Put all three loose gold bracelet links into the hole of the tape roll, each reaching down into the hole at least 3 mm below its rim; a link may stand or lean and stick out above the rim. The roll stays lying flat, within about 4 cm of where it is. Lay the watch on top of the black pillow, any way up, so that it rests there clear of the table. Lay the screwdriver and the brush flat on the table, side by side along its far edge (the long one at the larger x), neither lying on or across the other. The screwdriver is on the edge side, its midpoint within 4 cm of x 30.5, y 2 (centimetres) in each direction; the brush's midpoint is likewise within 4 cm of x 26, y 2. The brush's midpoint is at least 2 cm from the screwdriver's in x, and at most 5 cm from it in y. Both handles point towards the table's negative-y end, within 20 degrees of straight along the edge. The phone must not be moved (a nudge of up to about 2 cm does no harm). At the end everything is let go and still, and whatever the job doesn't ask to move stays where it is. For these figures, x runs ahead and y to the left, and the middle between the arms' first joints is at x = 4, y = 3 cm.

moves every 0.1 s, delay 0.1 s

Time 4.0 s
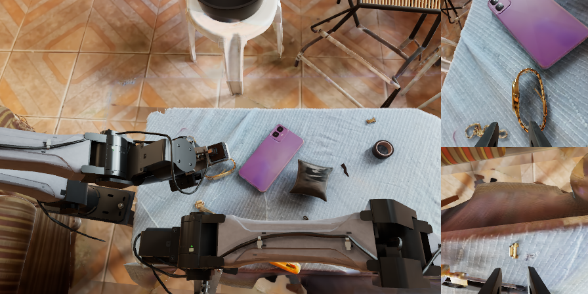C568 R485672257502600499401502516027 L481665307551580533522526406031

R503501500
R502501500
hold
hold
hold
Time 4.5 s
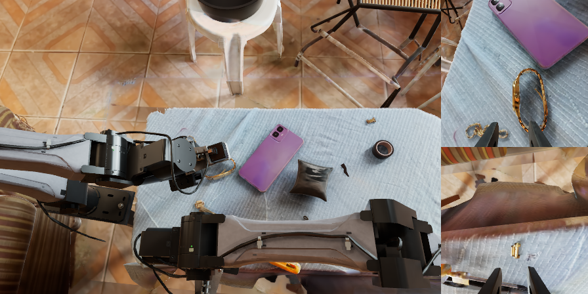C568 R485672257503600499401503516027 L481665307550580534522526406031

hold
hold
R498498500
R498498500
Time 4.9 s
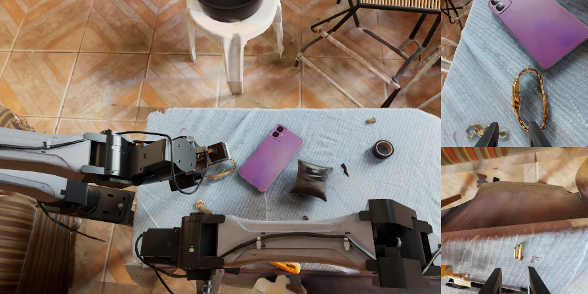C568 R486673257504600499401504516027 L481665307550580534522526406031

R498498500
R498498500
R498498500
R498498500
R498498500
R497501500 L505503502500499499500
R495505499501502501500 L510506503
R494509498 L515512505
R493513497 L519513506
R493516497 L519512507501500496500
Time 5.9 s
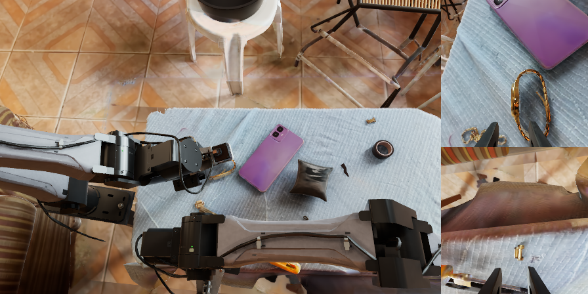C568 R486673257504600499401504516027 L482669308548581534523526406031

R494518498 L519511507501501496500
R496519498 L516508506500501496500
R498518498 L513507505500501497500
R498515499 L510503502500502497500
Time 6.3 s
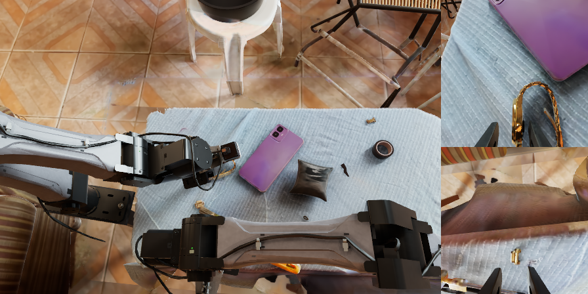C568 R485674256502600499401502516027 L485674311547581536524527407031

R497514499 L508502500499502498500
R497512499 L505501498
R497512498 L504501497
R498510499 L504500496
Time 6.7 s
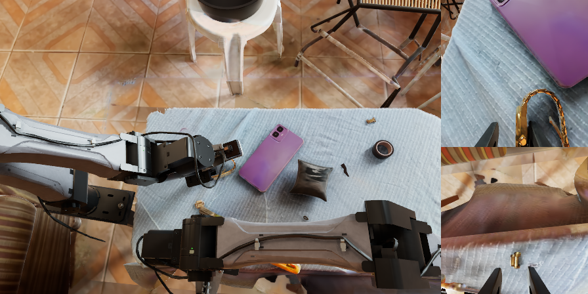C568 R485675256502600499401502516027 L487675312548580536525527407031

R499507499 L504500496
R500503500 L504500496
L504500496
L503500497
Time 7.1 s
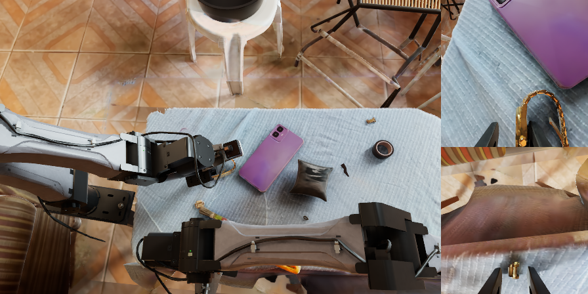C568 R485677256503600500402503518027 L487675312548580537525527407031

L503500497
L502499498
hold
hold
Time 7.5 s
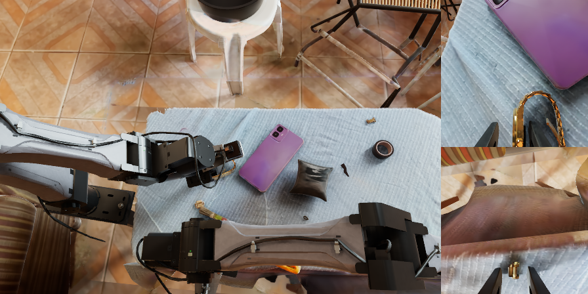C568 R485677256503600500402503518027 L487675312549580535524526407031

hold
hold
R500501501500500500480 L501499500500500500475
R500501501500500500480 L501499500500500500475
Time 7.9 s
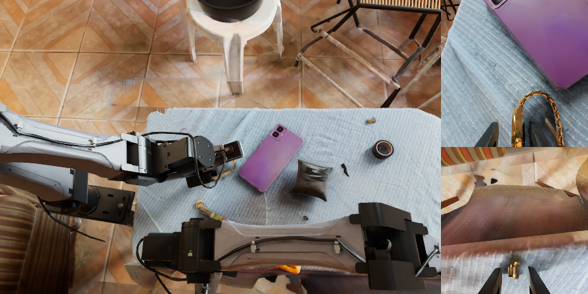C568 R485677256503600500402503518027 L487675312549580535524526406031

R503500500499500498492 L501499500500500500489
R505500500
R505500500
R505500500
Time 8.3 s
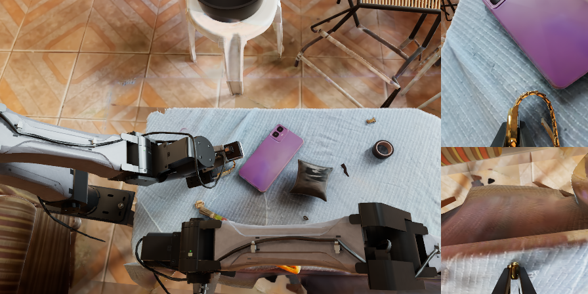C568 R483677256501600500402501518009 L487675311549580534523526406011

R505500500
R505500500
R507496500499500497500
R509493500499500496500
R508458500499500500500
R507424500499501504500
R510415505499505507500
R513417510499509509500
R537441523499516506500
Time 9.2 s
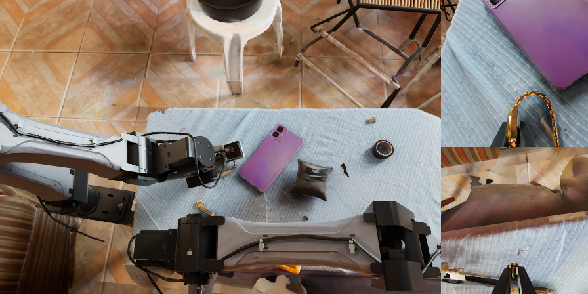C568 R483669256499600500402499518009 L487675311549580534523526406011

R553465533498523504500 L500499500
R569482547498530502500 L498498500
R564484553499534506500 L496497500500500502490
R561483554500535509500 L497467500501500499490
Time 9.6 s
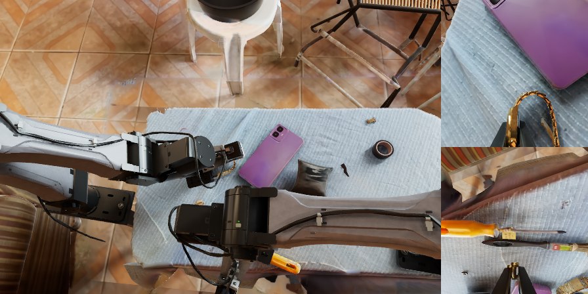C568 R501660263502600500407502535009 L487675311549580534523526406011

R561482552501534510500 L498437500501500496490
R562484552502533509500 L511419498501501493490
R564486552502533508500 L522418496502502492490
R566487552502532507500 L539451491501504497490
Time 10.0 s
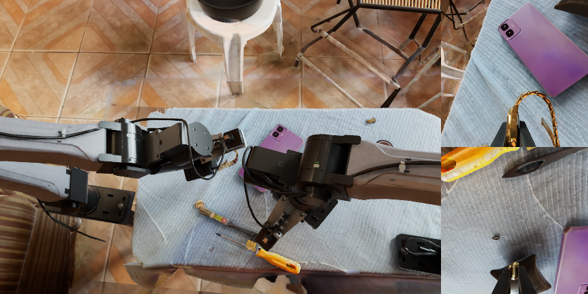C568 R529660282502600499428502570009 L491656312554577535525525406011

R568488551503531506500 L550480485501507501490
R569488550503531505500 L565499481500509504490
R569488549504530505500 L574500480501509503490
R568488548504528504500 L581490479501510500490
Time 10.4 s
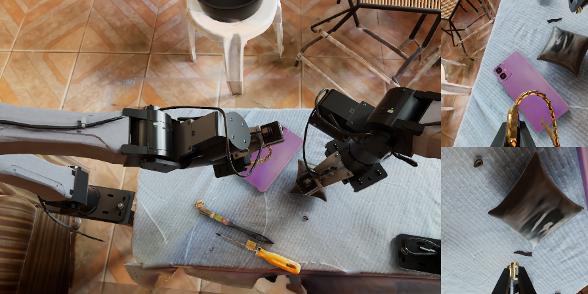C568 R554660299501600499460501592009 L510648308556577532519525405011

R567489547504526504500 L583484478500510497490
R554493540504520503500 L570496481500509498490
R543498532504515502500 L557512484500508501490
R524509519503507502500 L532539488500505505490
